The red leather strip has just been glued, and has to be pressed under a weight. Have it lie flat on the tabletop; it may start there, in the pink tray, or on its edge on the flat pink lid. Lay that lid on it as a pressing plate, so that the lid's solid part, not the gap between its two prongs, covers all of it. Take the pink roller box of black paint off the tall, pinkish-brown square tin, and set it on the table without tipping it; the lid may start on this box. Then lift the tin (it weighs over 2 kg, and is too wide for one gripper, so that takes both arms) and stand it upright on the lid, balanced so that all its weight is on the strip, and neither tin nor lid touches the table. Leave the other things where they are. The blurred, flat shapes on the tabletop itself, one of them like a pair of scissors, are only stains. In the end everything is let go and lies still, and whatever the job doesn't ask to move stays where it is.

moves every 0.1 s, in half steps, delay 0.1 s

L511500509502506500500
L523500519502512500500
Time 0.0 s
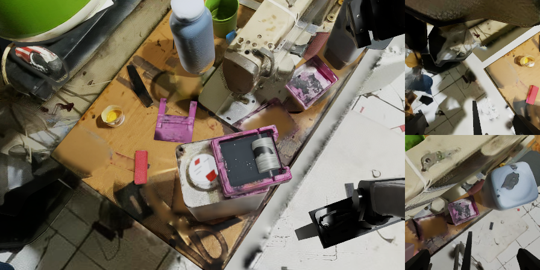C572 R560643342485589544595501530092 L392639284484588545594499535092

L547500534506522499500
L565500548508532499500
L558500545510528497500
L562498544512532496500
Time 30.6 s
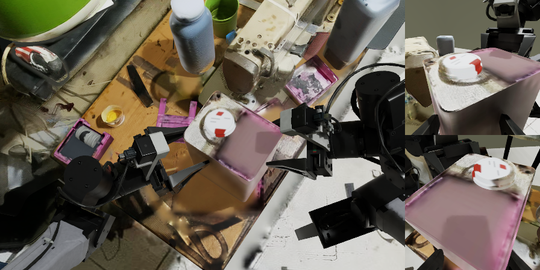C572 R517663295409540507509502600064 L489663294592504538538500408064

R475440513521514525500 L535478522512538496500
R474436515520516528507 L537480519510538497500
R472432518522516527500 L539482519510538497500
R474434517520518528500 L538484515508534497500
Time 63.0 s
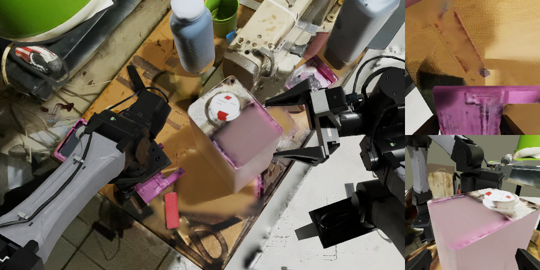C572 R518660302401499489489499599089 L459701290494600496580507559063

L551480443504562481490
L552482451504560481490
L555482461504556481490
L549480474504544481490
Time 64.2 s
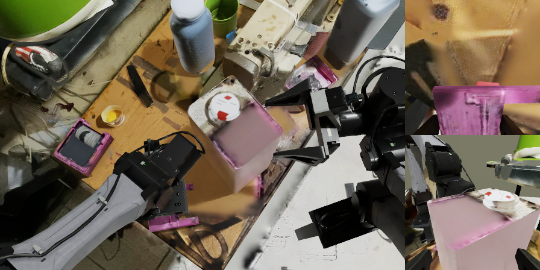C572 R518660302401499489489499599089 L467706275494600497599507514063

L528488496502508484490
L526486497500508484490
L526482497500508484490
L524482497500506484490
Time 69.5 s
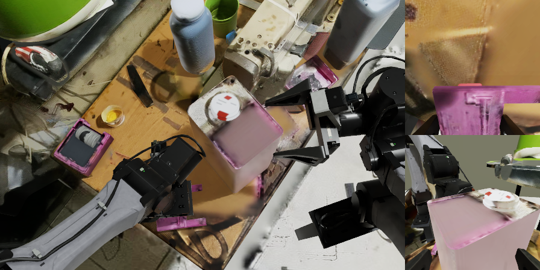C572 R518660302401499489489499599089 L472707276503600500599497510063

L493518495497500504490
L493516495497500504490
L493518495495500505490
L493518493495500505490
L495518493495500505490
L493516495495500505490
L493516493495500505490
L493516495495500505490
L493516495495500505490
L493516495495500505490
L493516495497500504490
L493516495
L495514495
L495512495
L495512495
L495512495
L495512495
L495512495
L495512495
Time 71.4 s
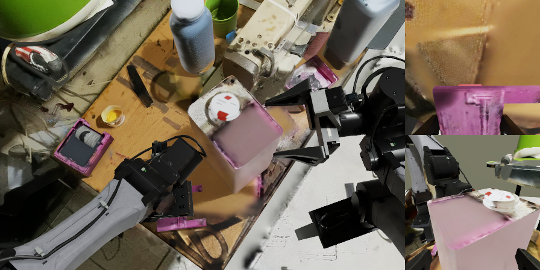C572 R518660302401499489489499599089 L471708275502600499600498510063

L498508498
L498504500
L498504500
L498504500498500500516
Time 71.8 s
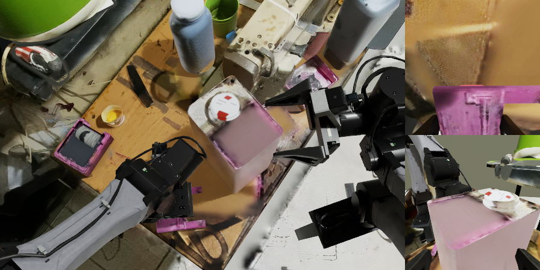C572 R518660302401499489489499599089 L471709275501600498600499510063

L498504500498500500516
L498504500498500500512
hold
hold
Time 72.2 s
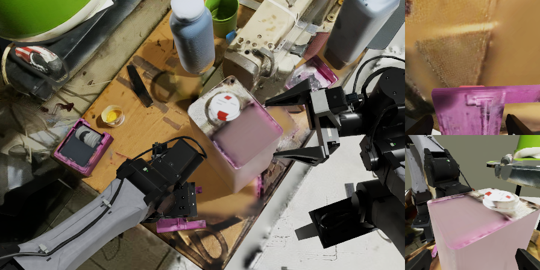C572 R518660302401499489489499599089 L471709275501600498600499509077

hold
L500498500
L500494500
L500488500
L500480500
L500470500
L500460500
L501442504504502498500
L501428508505504495500
L500422518512512486500
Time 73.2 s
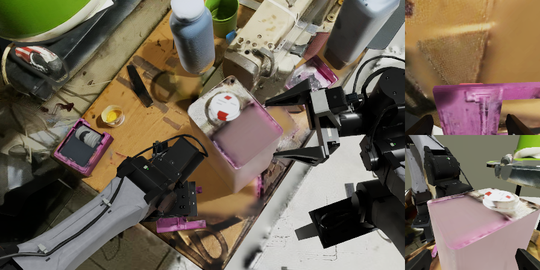C572 R518660302401499489489499599089 L471707275501600497600500509077

L502420528520518479500
L498428534525524475500
L503434540528530470500
L507438541532532466500
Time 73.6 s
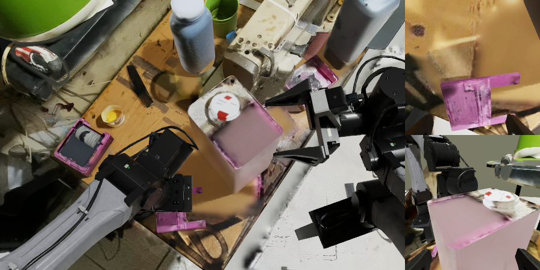C572 R518660302401499489489499599089 L471699278509600504600491500077

L511442541534534463500
L515442538535536461500
L521438538537536461500
L525436537539536459500
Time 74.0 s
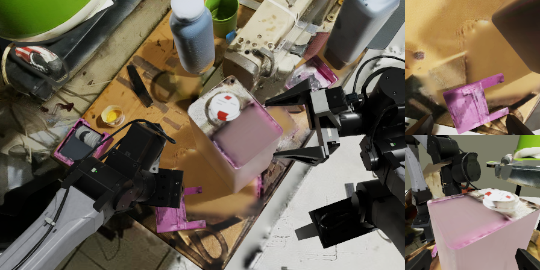C572 R518660302401499489489499599089 L470693283525596513596477485077

L529434537541536456500
L531434536543536456500
L533434538545536456500
L535432538547536456500
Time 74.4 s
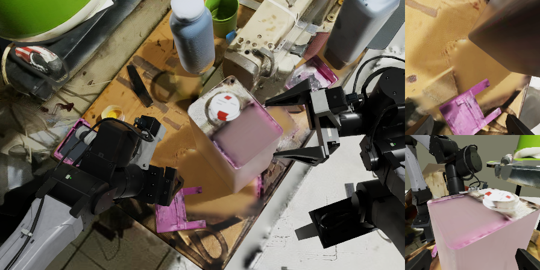C572 R518660302401499489489499599089 L471689286543588520588464468077

L537430540549536457500
L537426540551536457500
L537422540553536457500
L535420538555536457500
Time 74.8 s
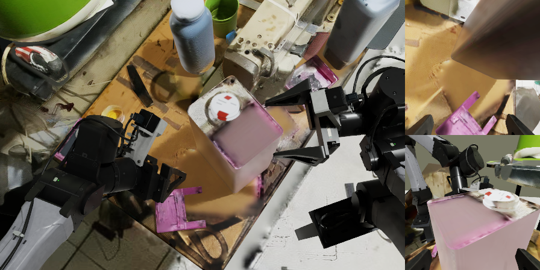C572 R518660302401499489489499599089 L474685291562574525573456448077

L533418536555536457500
L533416534555536457500
L532418532555536459500
L532424530553538459500
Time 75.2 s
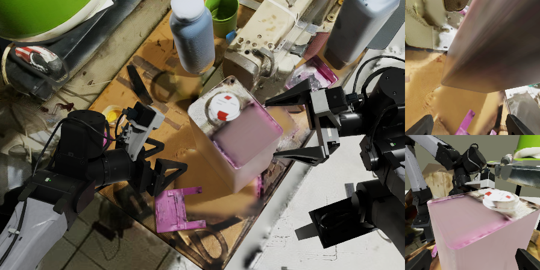C572 R518660302401499489489499599089 L476679294576559529559456433077

L530430528551538461500
L530430526549538461500
L529428524551538459500
L529426522551538461500
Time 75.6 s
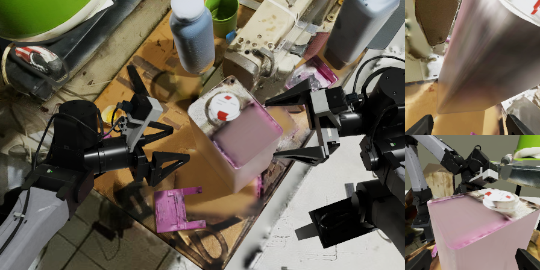C572 R518660302401499489489499599089 L480673299589538524539462416077

L527424521553538461500
L524420517554538463500
L524416517554538465500
L522412515552538467500
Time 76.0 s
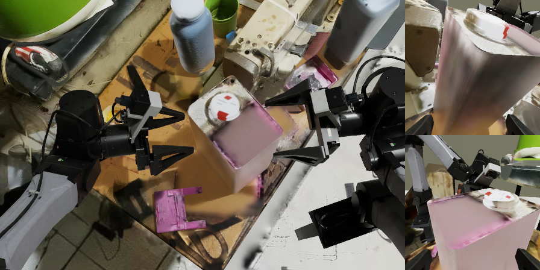C572 R518660302401499489489499599089 L483670303597519515520473406077

L520408516552538469500
L515420510549534474500
L511438505542530481500
L504458498531520488500
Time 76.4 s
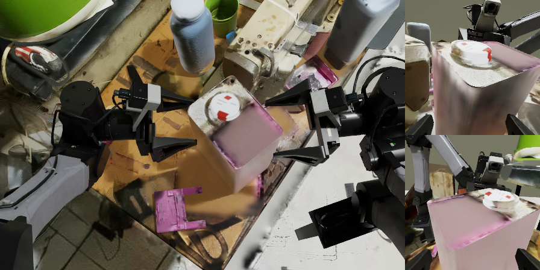C572 R518660302401499489489499599089 L486665305600506503504487401077

L502466498523514491500
L500470498517508494500
L498474502512504496500
L499476504510502497500
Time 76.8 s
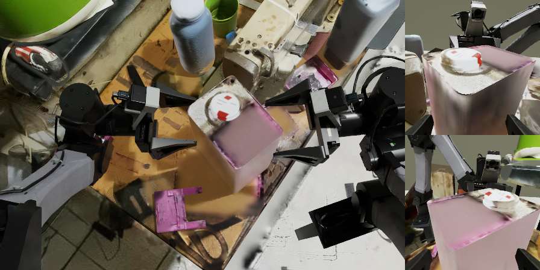C572 R518660302401499489489499599089 L486664305600503497497495400077

L499476504508502497500
L499478504508502497500
L499480506506502497500
L499482506
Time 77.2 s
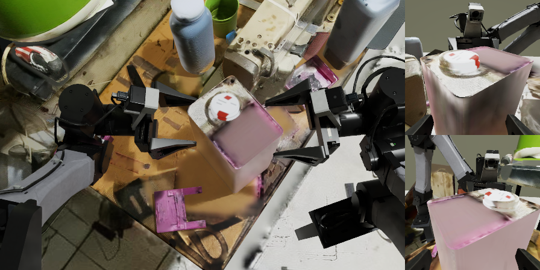C572 R518660302401499489489499599089 L486663304600502496496497400077

L499482506
L499480506
L499480506
L499480506
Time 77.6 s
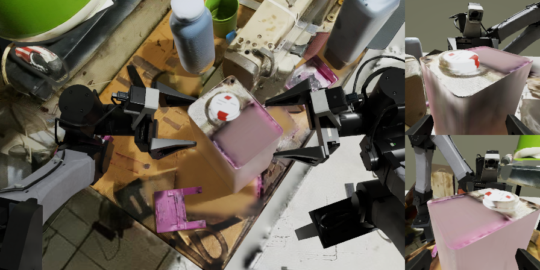C572 R518660302401499489489499599089 L486663304600502496496497400077

L499480506
L499480506
L499482506
L499486506
L497492504
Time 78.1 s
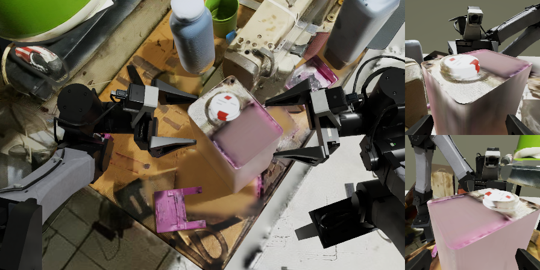C572 R518660302401499489489499599089 L486662305600502496496498400077

L496496502
L496498502
L498498502
L499498504
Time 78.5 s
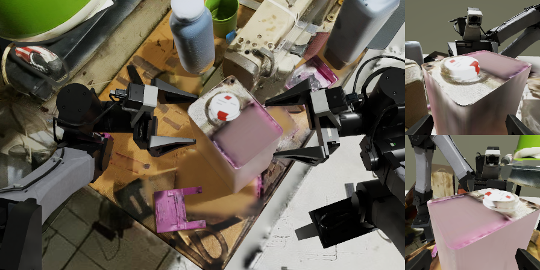C572 R518660302401499489489499599089 L486661305600501495495499400077

L499498504
L499498504
L498498502
L499498504
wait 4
R498500498 L500500502
R496500499 L502500502
R492500499 L508500501500498500500
R490500499 L512500500
R488498498 L516500498
R487498496 L518500500
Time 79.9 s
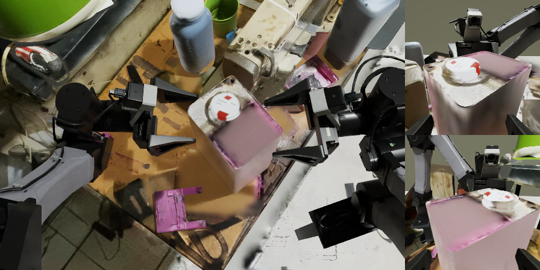C572 R517660302401499489489500599089 L486661305600501496496499400077

R488500498 L520500499498496500495
R488500498 L524500499498496500495
R490502497 L522500501498496500494
R490502497 L519500504498496500494
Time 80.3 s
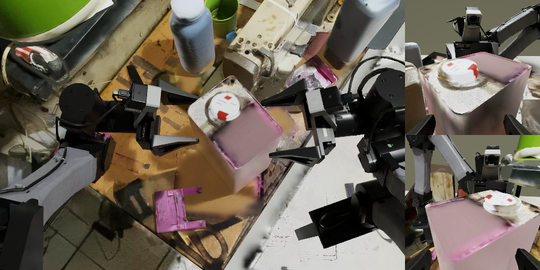C572 R516659301401499489489500599089 L488661304600501494494499400072

R492504497500500500495 L517500504498494502494
R494504497500500500495 L517502504498494502494
R496504499500500500494 L517502504498494500494
R496504497500498500494 L516500500500496500494
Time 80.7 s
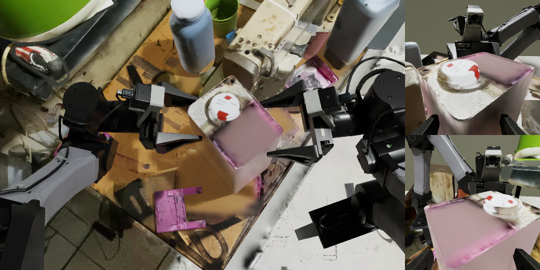C572 R515659301401499489489500599084 L489661305600501495495499400064

R496504497500498500494 L516498498500498500494
R496504497500498500494 L518498496500498500494
R496504497500498500494 L518498496500498500495
R496504497500498500494 L518498496500498500507
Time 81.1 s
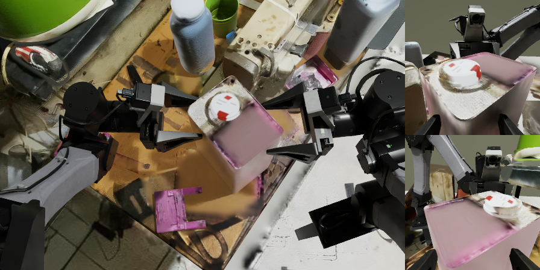C572 R515659301401499489489500599076 L489661305600501496496499400061

R496504497500498500494 L518498496
R496504499500500500494 L518498496
R496504499500500500495 L518498496
R496504499500500500495 L518498496
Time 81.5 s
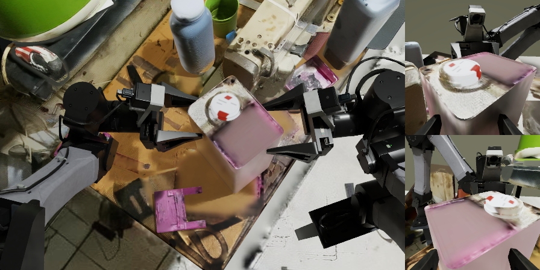C572 R515659301401499489489500599074 L489661305600501496496499400061

R496504499500500500507 L518498496
R496504499 L518498496
R496500497502500502500 L521498493
R495496495 L525496493502500500500
R495494493504498501500 L531492490
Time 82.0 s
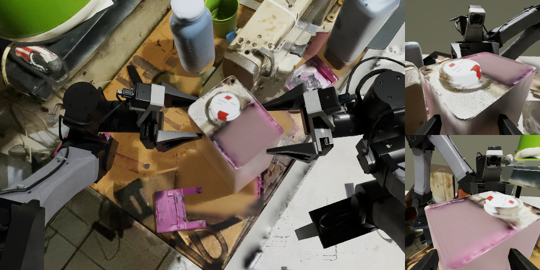C572 R515659301401499489489500599074 L489661305600501496496499400061

R495490493506498503500 L537488489506500499500
R493486491510496503500 L543482488508500497500
R492480487513494504500 L547476488512500496500
R492472483519492506500 L547466490514498496500
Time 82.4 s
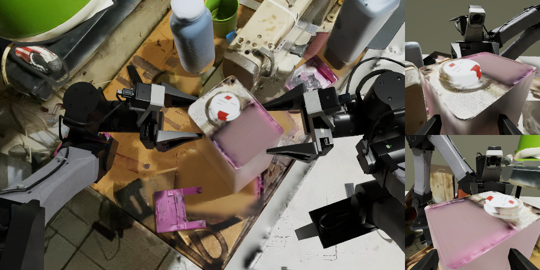C572 R515659301401499489489500599074 L489661305600501496496499400061

R492466481523490507500 L550456494517496494500
R493460477529486508500 L548446498521494493500
R492452473534484510500 L547436504525490491500
R494448470538484511500 L545430504527490490500
R494442469544482513500 L543422507531488488500
R494438467544482513500 L543418507531488488500
R494434467546482514500 L543414507533486488500
R491430465548482514500 L541410505533486488500
R491426465548480514500 L539406503533486488500
R489422463548480514500 L536402501535484487500
R489418461548478514500 L534398500533484488500
R489414461548478516500 L534394498533482488500
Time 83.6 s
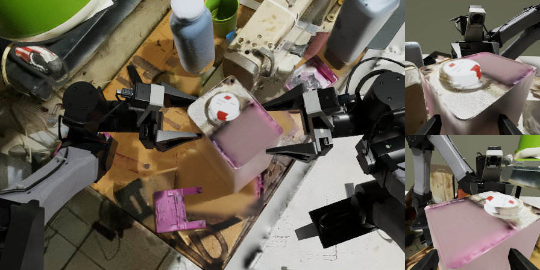C572 R515659301401499489489500599074 L488661305600502496496499400061

R489410459548476516500 L534390496534482486500
R488406457548476516500 L531386494534482486500
R488402457548474516500 L531384492536480485500
R490400455548474516500 L531382490534480486500
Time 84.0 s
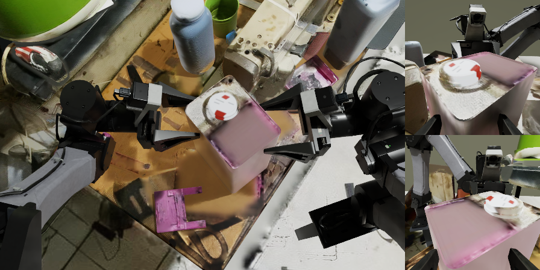C572 R514658301401499490490500599074 L488660305600502496496498400060

R490400453548472516500 L531382488534480486500
R490404453548472516500 L530386486534480486500
R490406453548472516500 L528388486534480486500
R492406453549474518500 L528388486534480486500
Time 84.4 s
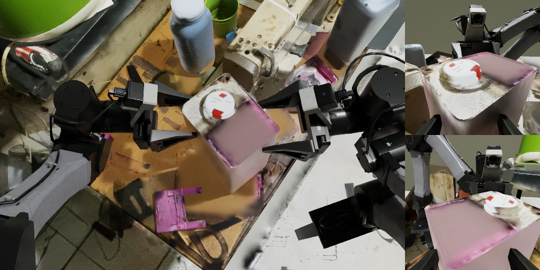C572 R513656301401499488488500599074 L487657304600502498498499400060

R492406453547474518500 L528388486534480486500
R492406451547474518500 L528388486534480486500
R492402451549472518500 L527384487534480486500
R492398453549472518500 L527382487536478485500
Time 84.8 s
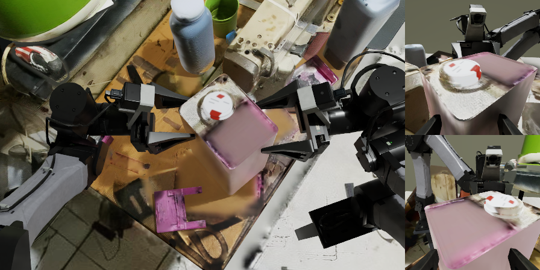C572 R512654300401499487487500599074 L486656303600502499499498400060

R492400451549472518500 L527382487536478485500
R491402449549472520500 L524386485536478485500
R489406449549472520500 L522390485537478487500
R487408447547470520500 L518392482535476487500
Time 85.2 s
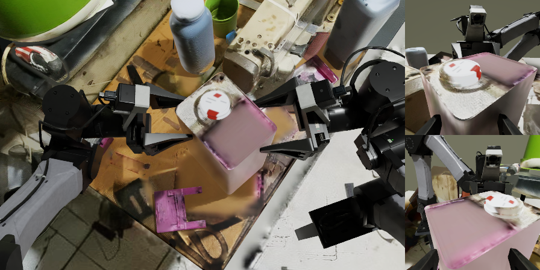C572 R511652299401499484484500599074 L485653302600502502502499400060

R485404445547468520500 L513390478537474487500
R480402442547466522500 L507388475538472485500
R478402440547466524500 L503388473538470485500
R474404439547464524500 L496390468540468485500
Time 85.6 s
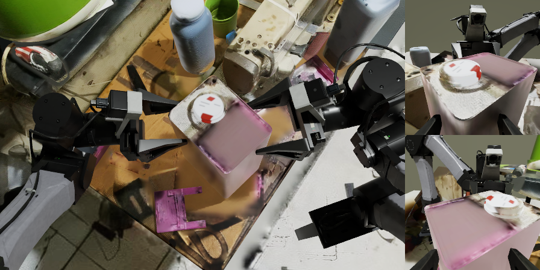C572 R508650298402499479479500598074 L482652299600502507508498400060

R472404437548462526500 L492390467541466487500
R467404434548460528500 L483390462543464486500
R465406432546458530500 L477390459545462486500
R461408430546456532500 L472392457545460488500
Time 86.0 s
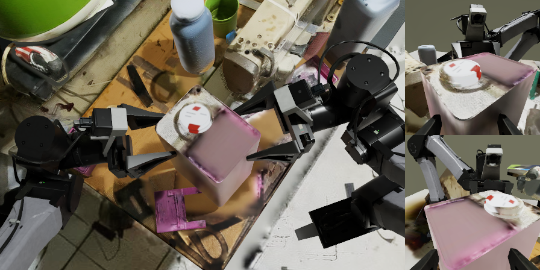C572 R504649295404500470470501596074 L477650293599502516516497401060

R461410430545456535500 L470394455545460488500
R459408433543456535500 L468394456547460488500
R459410431543458537500 L466396454547460490500
R459412433541458537500 L464400456547460492500
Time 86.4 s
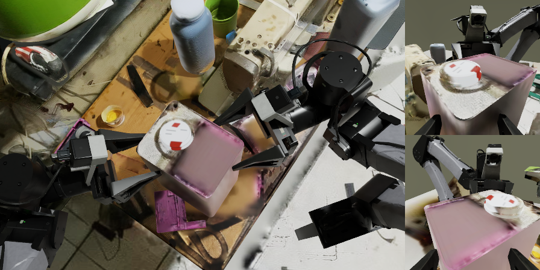C572 R497648290409499458458500591074 L471649285596503529530497405060

R459414433539458537500 L464400454547460492500
R459416435537460538500 L464404458548462494500
R461420434535462540500 L465408460548464494500
R464422436535464540500 L467412462546466496500
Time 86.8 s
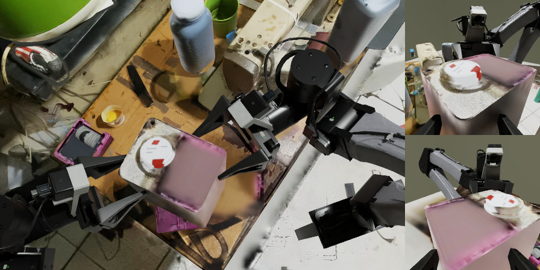C572 R491648286416499446446500584074 L465649277591502542542497409060

R464422436533466540500 L467414464546468498500
R466422438531468538500 L470418468544470498500
R470422441531470540500 L472420471544472500500
R477424446531474540500 L477422479544474500500
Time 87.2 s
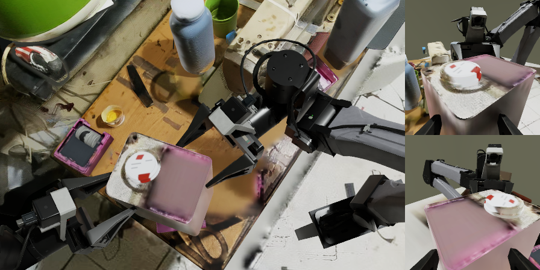C572 R485648282422499438438499578074 L461649271586502551551497414060

R479426448531476540500 L482426484545478502500
R481426450529476541500 L482426486545478502500
R481428450529478541500 L482426486547480504500
R484428452529478541500 L484426488547482504500
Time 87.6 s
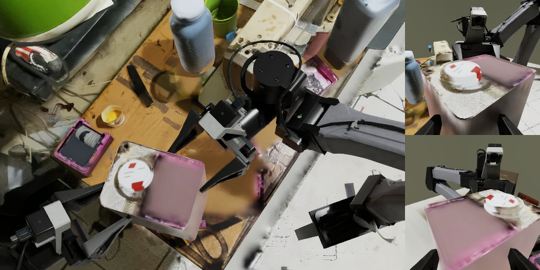C572 R483649280425499434434500575074 L459649268583503556556497417060

R486428451529480541500 L487428490547482504500
R486426451530478543500 L487428490547482506500
R486426451530480543500 L487428490547484506500
R488424453528480543500 L487426492547484506500
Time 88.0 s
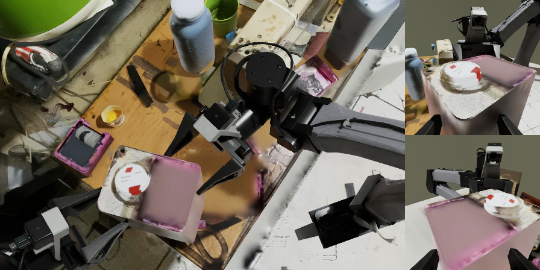C572 R482650279427499432432500573074 L458650267581503558558497419060

R490422455530482543500 L489426495547486506500
R492420455530482543500 L491424495549488506500
R492418455530484543500 L494422497549488506500
R492418455528484543500 L494422497549488506500
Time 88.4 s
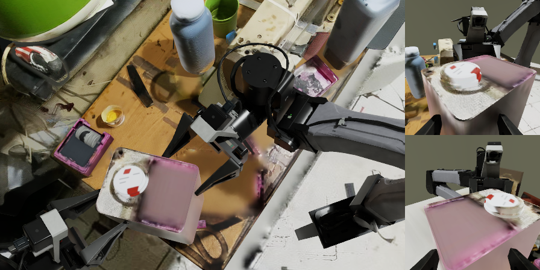C572 R481651279428499431431500572074 L457651266580503559559497420060

R494418454528484543500 L494422497549488506500
R494418454528484543500 L494422497549488506500
R494418454528482543500 L494422497549488506500
R494418454528482543500 L494422497549488506500
R494418454530482545500 L494424497549488506500
R494418454530484545500 L494424497549488506500
R492420455530484545500 L494430497549488508500
R492422455530484547500 L494434497551488508500
R494424454532484546500 L494438497551488508500
R494426454532484546500 L494442497552488510500
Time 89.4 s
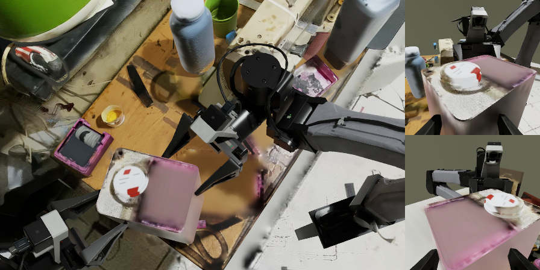C572 R481651279428499431431500572074 L457651266580503560560497420060

R494428454532484548500 L494442497552490510500
R494432454532484546500 L494444497552490510500
R494436454530484547500 L494448499549490508500
R496438454530484545500 L496450499547492508500
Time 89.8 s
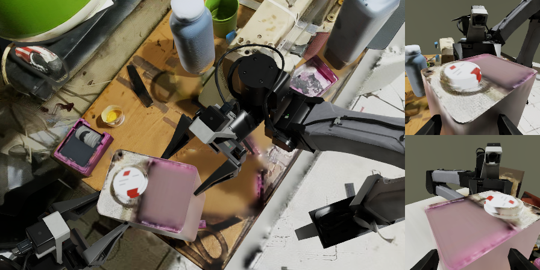C572 R480653279428500431431500572074 L457653266580503560560498420060

R498442454525486541500 L496454501543492509500
R498444456523486537500 L496456501539492507500
R498448456520486534500 L496458502535494506507
R499452458518486528500 L497464504531494504500
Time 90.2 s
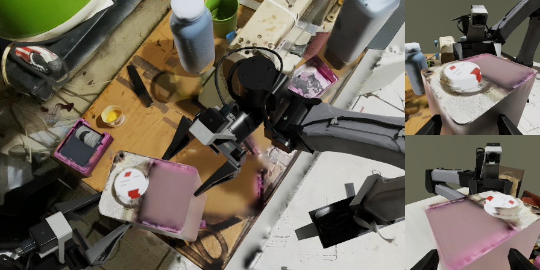C572 R480655279428500431431501572074 L457655266580503560560497420060

R499460460515486522500 L497472506527494505500
R499470460510488517500 L497480506521496503500
R501478462508488513500 L497490508516496502500
R501484462505488507500 L499496508512496502500
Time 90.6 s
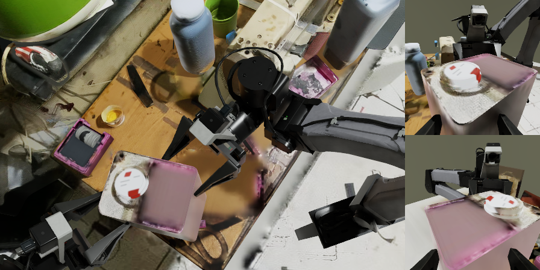C572 R480655279428500431431501572074 L457655266580503560560498420060

R501486462505488507500 L499496508510496503500
R502490466503490506500 L499502508508498501500
R504496469500490502500 L499506508506498501500
R504494469500490502500 L499506508
R503496473500492502500 L501504506
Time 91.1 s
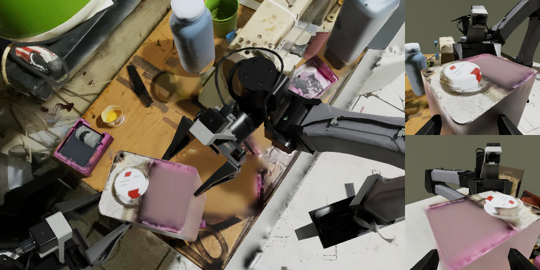C572 R480655279428500431431501572074 L457655266580503560560498420060

R503496479500494502500 L501504504506500501500
R504496481 L501504504
R504496481500496502500 L500504502506500501500
R504496481 L500504502506500501500
R504496481 L501504504506500501500
R504496481 L502504504506500501500
R504496481 L502504504
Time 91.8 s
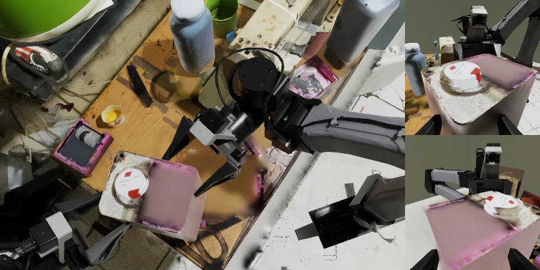C572 R480655279428500431431501572074 L457655266580503560560497420060

R504496481 L501504504
R504496481 L501504504506500501500
R504496481 L501504504
R504496483 L501504504506500501500
R504496483 L500504502506500501490
R504496485 L500502502506500501490
R507496491500496500514 L498502500506500501514
R507498495500496500512 L496502499506500501510
